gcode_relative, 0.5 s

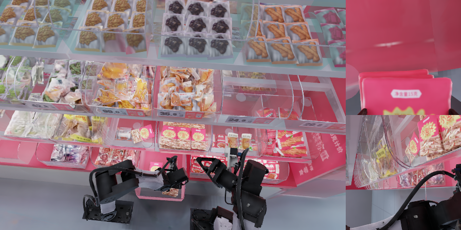R 162 -144 393, 57 75 -35, 0 -43 -90, 91. L 192 -36 53, 36 -17 -92, -11 -98 14, 68. Camera -89 -35 1065, 57 3 -82, 9 -100 2

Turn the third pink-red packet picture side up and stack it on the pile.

T1 G91 G1 X0.0 Y0.0 Z0.0 A0.0 B0.0 C0.0 S91.6
T2 G91 G1 X-0.6 Y0.1 Z-0.4 A0.0 B0.0 C0.0 S66.8
